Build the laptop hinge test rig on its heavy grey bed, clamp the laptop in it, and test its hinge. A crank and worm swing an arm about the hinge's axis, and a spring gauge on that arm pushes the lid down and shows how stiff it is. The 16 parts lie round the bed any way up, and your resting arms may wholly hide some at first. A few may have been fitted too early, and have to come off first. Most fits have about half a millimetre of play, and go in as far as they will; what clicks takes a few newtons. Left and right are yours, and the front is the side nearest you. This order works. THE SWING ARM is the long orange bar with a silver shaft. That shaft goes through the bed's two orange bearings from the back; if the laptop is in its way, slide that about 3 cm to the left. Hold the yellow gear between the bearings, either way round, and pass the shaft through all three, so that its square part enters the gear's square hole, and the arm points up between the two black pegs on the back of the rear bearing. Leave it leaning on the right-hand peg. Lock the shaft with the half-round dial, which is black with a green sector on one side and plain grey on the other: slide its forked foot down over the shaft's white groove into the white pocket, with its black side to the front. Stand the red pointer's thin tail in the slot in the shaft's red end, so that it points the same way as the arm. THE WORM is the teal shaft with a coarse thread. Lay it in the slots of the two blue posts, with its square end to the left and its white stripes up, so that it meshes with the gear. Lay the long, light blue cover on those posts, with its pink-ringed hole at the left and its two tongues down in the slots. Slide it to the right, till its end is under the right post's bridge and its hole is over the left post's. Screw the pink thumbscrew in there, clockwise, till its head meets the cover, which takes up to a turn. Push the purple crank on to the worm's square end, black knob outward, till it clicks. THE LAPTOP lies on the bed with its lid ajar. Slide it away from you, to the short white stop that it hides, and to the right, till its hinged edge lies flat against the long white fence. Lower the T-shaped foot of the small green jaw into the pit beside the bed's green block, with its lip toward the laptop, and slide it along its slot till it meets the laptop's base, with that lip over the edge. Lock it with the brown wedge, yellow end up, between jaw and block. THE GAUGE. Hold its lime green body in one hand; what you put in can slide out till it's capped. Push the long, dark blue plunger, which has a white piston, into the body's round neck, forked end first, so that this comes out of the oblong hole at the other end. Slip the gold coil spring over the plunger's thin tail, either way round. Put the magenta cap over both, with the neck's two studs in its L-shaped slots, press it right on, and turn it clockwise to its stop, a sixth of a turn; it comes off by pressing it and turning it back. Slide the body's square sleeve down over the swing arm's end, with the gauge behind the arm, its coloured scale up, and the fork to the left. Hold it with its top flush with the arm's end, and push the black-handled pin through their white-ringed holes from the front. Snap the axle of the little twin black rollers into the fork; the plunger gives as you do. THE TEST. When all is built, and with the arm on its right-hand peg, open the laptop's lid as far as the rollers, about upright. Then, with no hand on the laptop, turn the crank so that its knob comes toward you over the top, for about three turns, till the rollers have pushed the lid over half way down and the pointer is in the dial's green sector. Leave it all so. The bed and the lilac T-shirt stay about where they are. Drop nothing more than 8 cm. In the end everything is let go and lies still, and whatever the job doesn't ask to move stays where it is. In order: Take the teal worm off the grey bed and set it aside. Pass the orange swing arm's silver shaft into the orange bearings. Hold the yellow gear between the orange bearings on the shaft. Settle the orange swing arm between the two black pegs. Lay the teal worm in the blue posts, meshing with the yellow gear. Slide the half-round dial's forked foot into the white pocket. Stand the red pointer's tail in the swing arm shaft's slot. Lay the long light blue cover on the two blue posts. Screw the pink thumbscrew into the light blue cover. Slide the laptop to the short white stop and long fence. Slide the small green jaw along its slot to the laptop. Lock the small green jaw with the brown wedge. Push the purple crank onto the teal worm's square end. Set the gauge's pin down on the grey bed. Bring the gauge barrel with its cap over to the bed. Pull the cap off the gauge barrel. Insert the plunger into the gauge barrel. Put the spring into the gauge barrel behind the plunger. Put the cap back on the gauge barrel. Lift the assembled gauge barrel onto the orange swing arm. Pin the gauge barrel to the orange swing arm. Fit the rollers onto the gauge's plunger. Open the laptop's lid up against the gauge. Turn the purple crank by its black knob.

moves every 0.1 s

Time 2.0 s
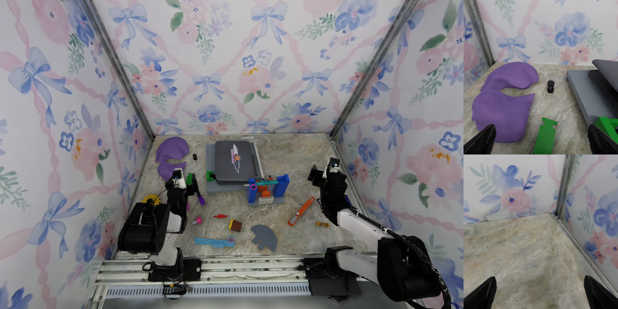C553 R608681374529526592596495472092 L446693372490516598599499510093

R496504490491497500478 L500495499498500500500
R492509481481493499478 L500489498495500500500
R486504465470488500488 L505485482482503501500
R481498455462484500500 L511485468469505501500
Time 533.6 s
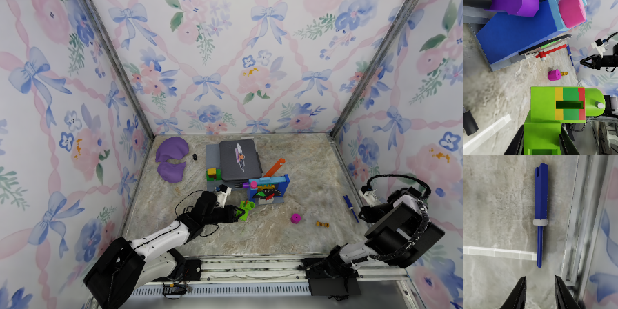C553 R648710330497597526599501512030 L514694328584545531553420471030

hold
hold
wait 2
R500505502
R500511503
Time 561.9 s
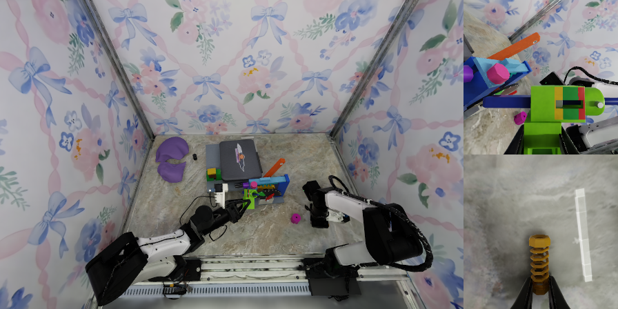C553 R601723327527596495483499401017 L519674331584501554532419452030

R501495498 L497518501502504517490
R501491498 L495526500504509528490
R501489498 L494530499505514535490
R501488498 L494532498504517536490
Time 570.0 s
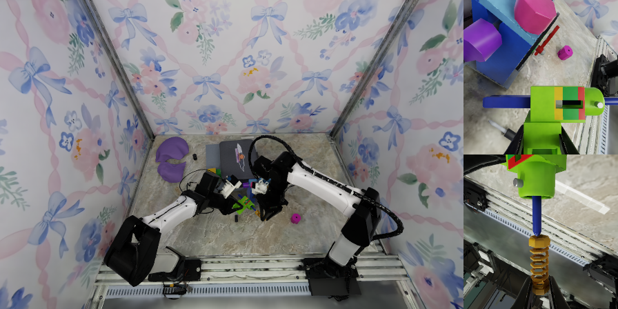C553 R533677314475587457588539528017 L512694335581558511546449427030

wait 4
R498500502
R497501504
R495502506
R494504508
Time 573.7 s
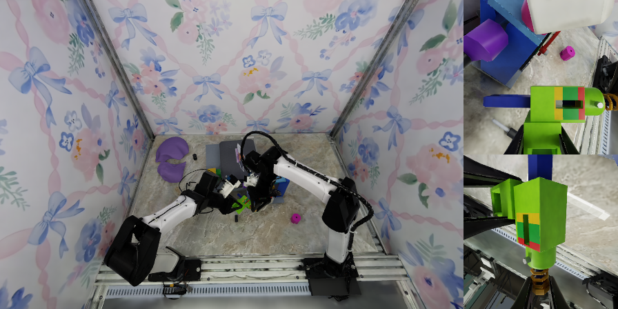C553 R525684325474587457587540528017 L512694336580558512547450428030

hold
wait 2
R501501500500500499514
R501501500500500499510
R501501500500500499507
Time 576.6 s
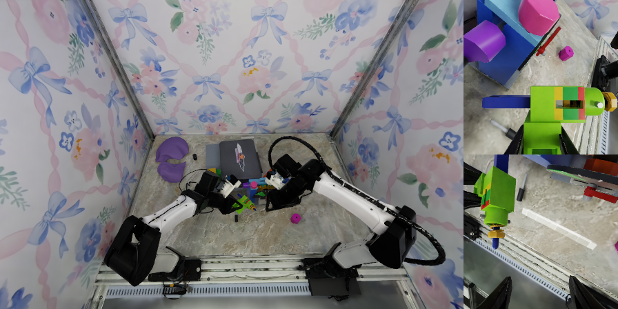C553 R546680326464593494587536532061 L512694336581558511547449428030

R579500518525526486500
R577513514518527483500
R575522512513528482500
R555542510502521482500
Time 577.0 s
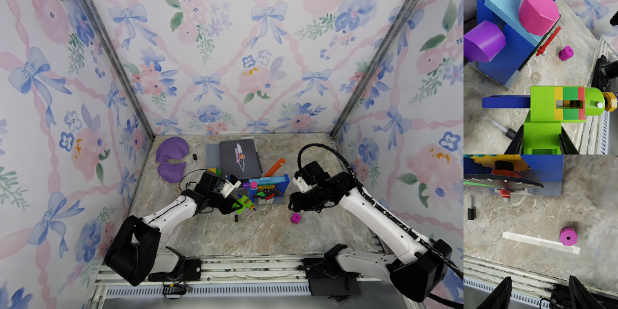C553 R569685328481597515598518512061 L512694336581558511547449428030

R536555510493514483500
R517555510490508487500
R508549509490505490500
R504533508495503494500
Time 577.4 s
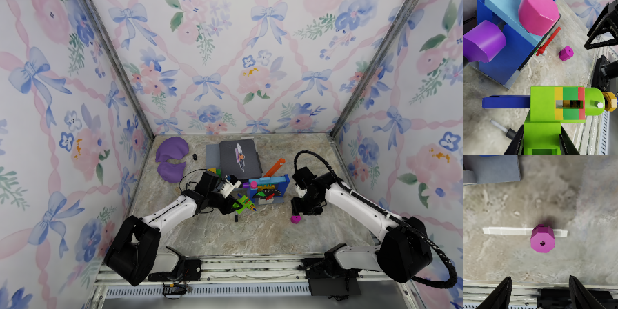C553 R576702329497600500600503504061 L512694336581558511547449428030

R502521507498503496500
R502512505501503498500
R503507503502503499500
R503504502502502499500
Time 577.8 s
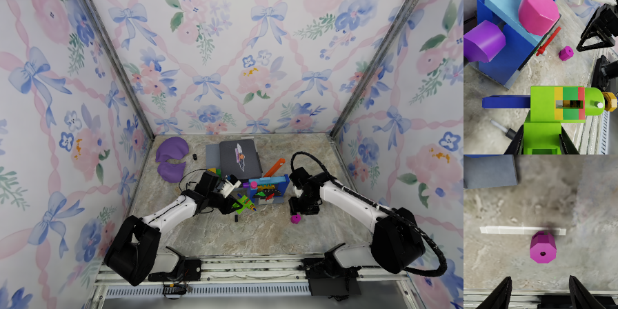C553 R575705330498600499600502504061 L512694336581558511547449428030

R503503501502502499500
R503503501502502499500
R503503501502502499500
R503502501
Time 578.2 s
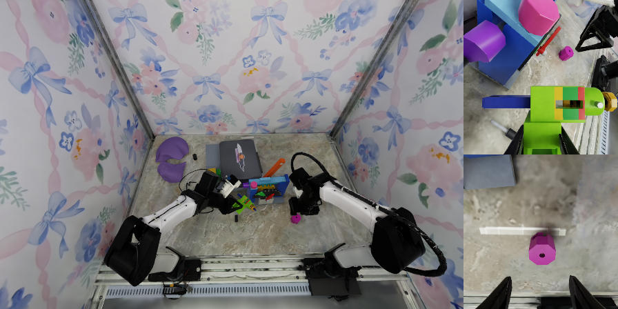C553 R576706330499600499600501504061 L512694336581558511547449428030

R502500501
hold
hold
hold
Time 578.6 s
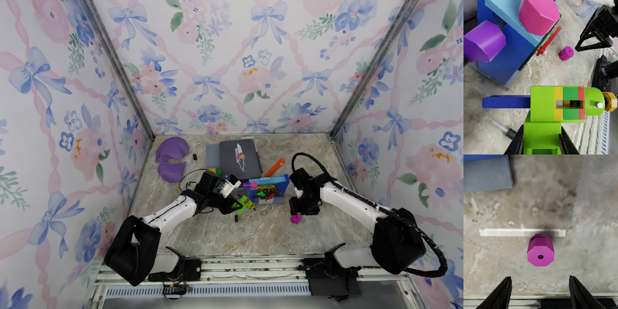C553 R576706331499600501600501502061 L512694336581558511547449428030

hold
hold
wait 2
R500506500
R500512500
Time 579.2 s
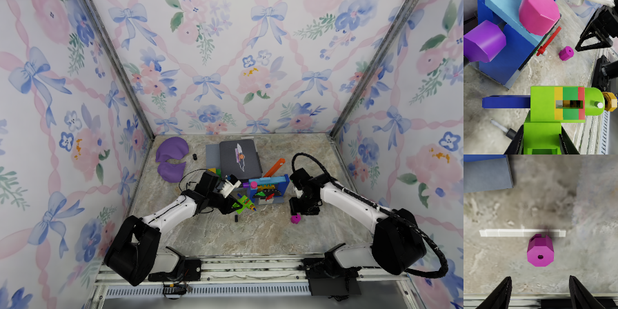C553 R576707331499600501600501502061 L512694336581558511547449428030

R500519500
R499521501
R499521503
R498517504
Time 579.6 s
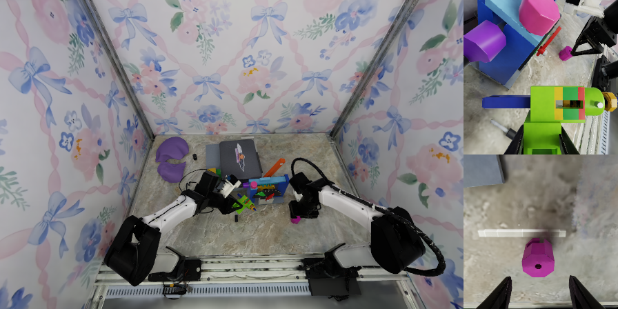C553 R577712330500600500600500502061 L512694336581558511547449428030

R498514505
R498513504
R498513503
R499513502
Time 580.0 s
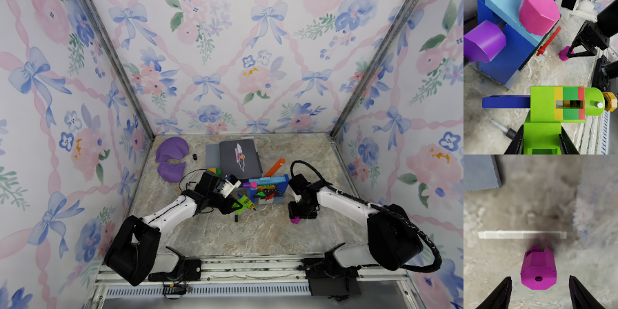C553 R576715330499600501600501502061 L512694336581558511547449428030

R499511502
R499511501
R499511501
R499509501
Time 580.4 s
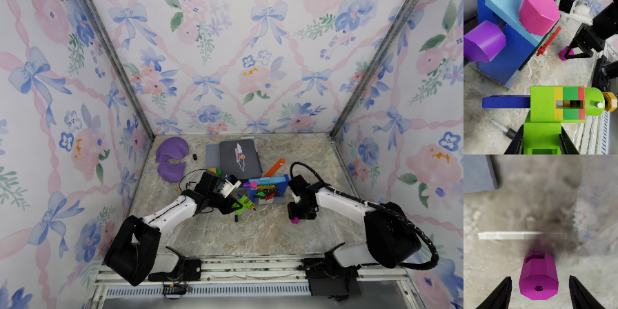C553 R576718331499600502600501502061 L512694336581558511547449428030

R499506501
R499504501
R499504500
R500504499
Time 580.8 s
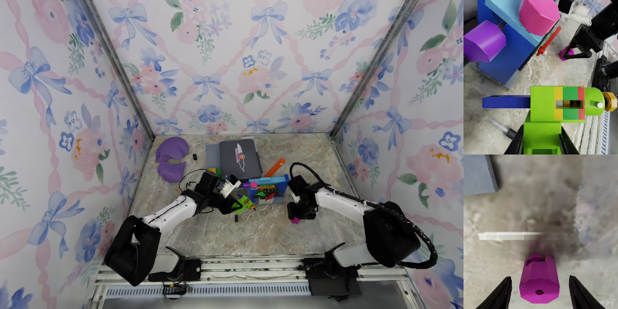C553 R576718331499600502600501502061 L512694336581558511547449428030

R500504499
R500503499
R500502499
hold
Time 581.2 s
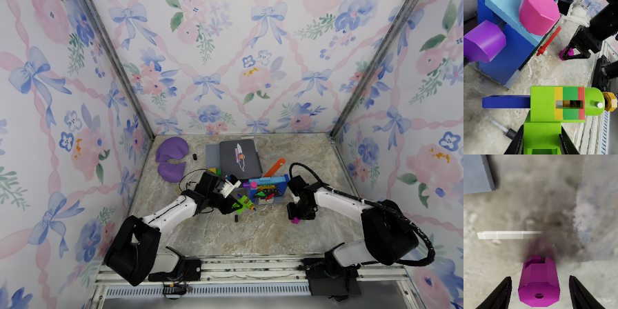C553 R576719331499600501600501502061 L512694336581558511547449428030

hold
R499500500499500500463
R499500499499500500463
R499500500499500500480
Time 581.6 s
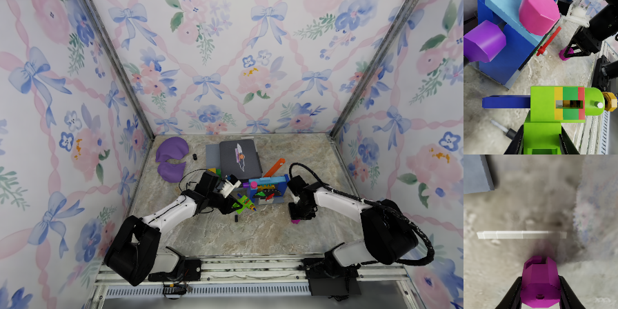C553 R576719331500600501600500502036 L512694336581558511547449428030

R499499500499500500489
R499499500499500500488
R499499500500500500488
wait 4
R500495499 L502500497495493498490
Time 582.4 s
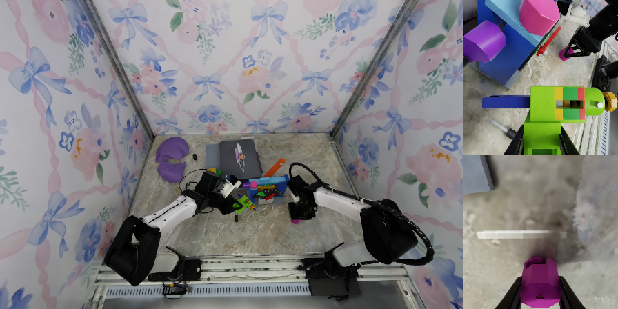C553 R576719331500600500600500502037 L512694336580558511547449428030

R501490498499500500490 L504501494490487496490
R500484498 L505502488481478491490
R498479500501498501490 L504502484476471486490
R495478501503496502490 L503501485476471485490
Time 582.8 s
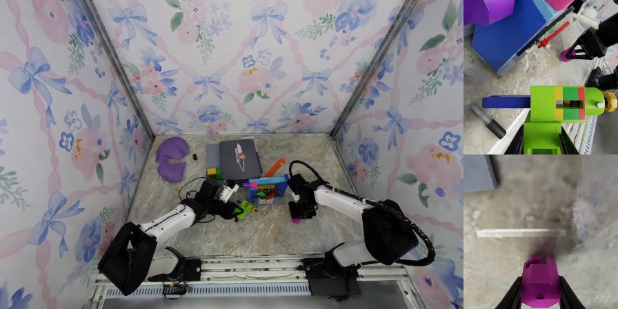C553 R576716331500600499600500502037 L513697330581556515555435448030

R495478500504495503490 L504498489478474484490
R493480499505493503490 L504495497484480486490
R491481498506491504490 L503494500489484488490
R490482498507490504490 L503493503494489491490
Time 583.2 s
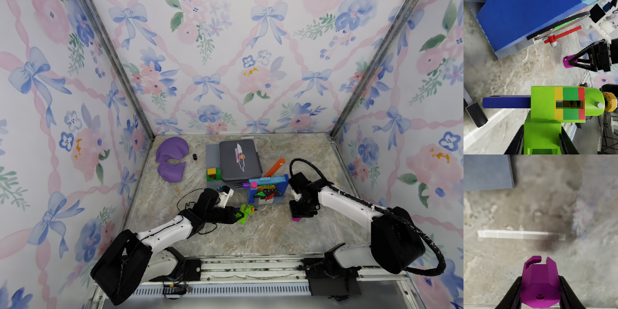C553 R575711331498600504600502507037 L513699326583552521556422471030

R490483499507490504490 L502492503498493494490
R487482500509487505490 L502492503501496495490
R485481500510485506490 L501494502502497496490
R478473500516478509490 L501494502502498497490
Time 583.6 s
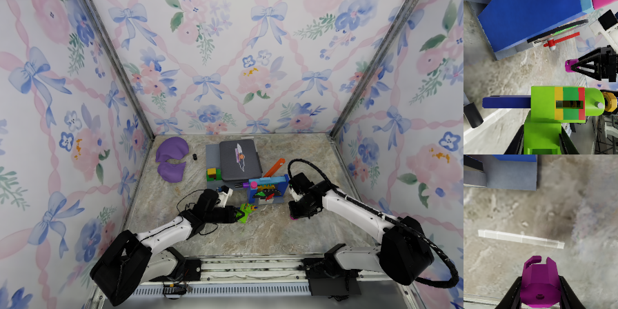C553 R572706330493599511598505519037 L514698327584550523555420474030

R472468500520472511490 L500495501502498497490
R465461498526464512490 L500496501502499498490
R459458499529460513490 L500498500
R454456499530456511490
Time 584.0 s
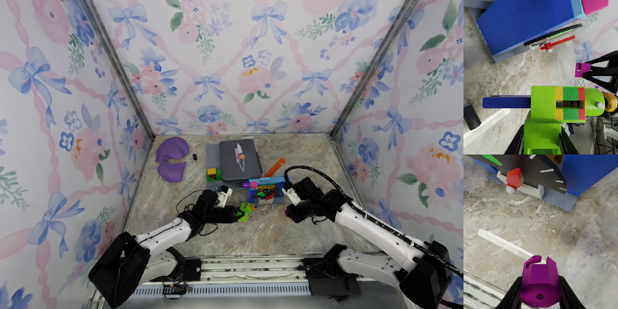C553 R563695328475593528585507552037 L514697327584548524553420474030

R451454499530454509490
R445453499528452505490
R440447501527450503490
R437443503524451502490
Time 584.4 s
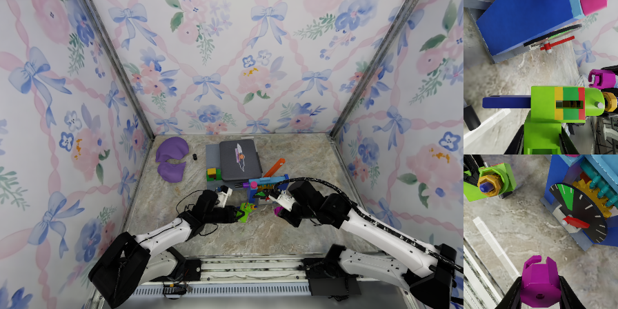C553 R550684325459586531551494586037 L514697327584548525553420474030

R438447502521454500490
R447462501517463499490
R457476499513471499490
R472490500508481500490
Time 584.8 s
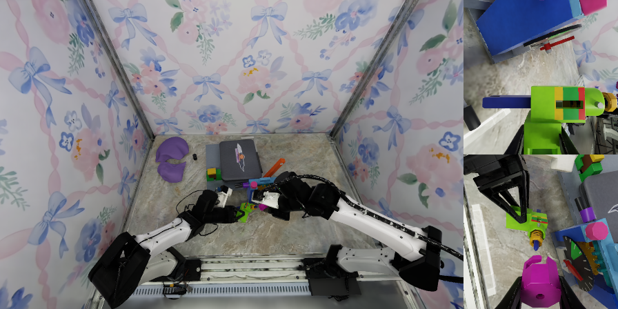C553 R535675326452584526517480597037 L514697327584548525553420474030

R480496502506489502490
R486494502504494504490
R488490502504496506490
R488489502504497506490
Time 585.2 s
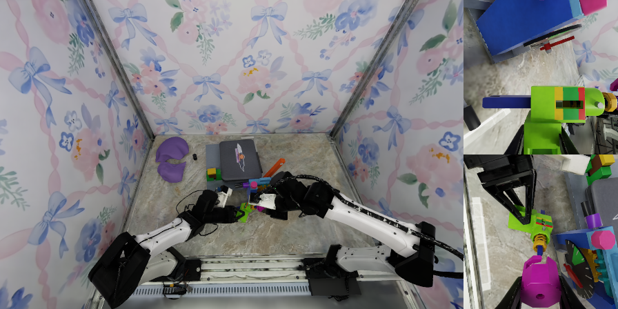C553 R534677326453585524511479597037 L514697327584548525553420474030

R488489502504497506490
R488489502504497506490
R488489503504498507490
R490489502503498506490
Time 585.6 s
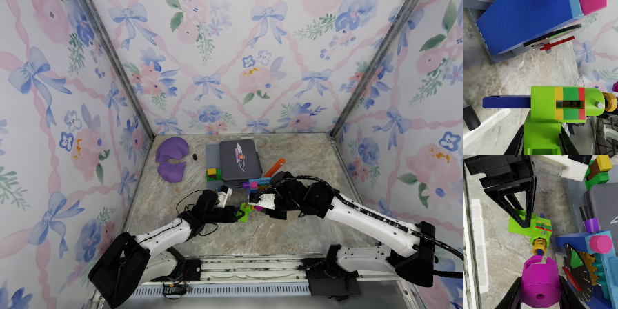C553 R532676326451583525511478597037 L514697327584548525553420474030

R493492502502499505490
R496494500501499503490
R498495500
R500497499
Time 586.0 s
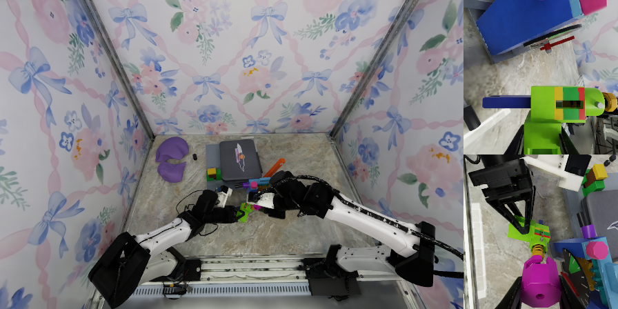C553 R531675326448582525510477597037 L514697327584548525553420474030

R501497500
R501498500
R501498500
hold
hold
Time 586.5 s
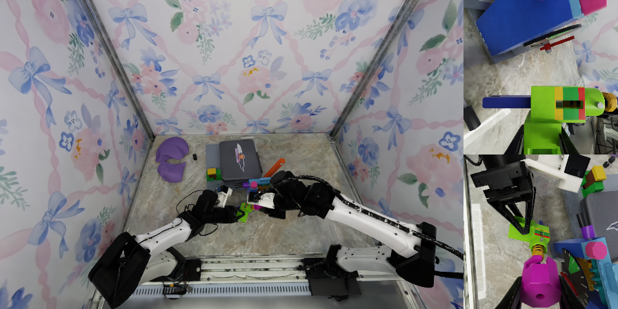C553 R531674326447581525510477597037 L514697327584548525553420473030

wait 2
R499502501
R497505502
R495509503
R493512504
R493515503
R494518502
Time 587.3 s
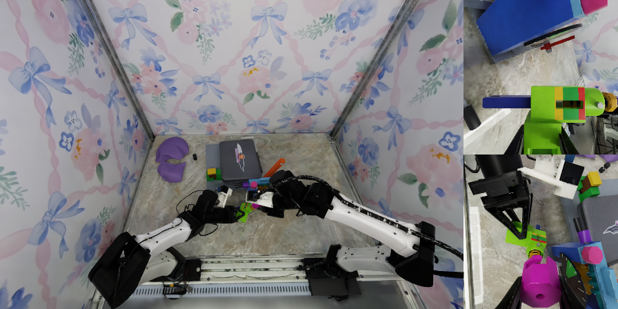C553 R529674327445580526510476596037 L514697327584548525553420474030

R495520501
R496520502
R496520502499501498490
R496520502499502498490 L502497501
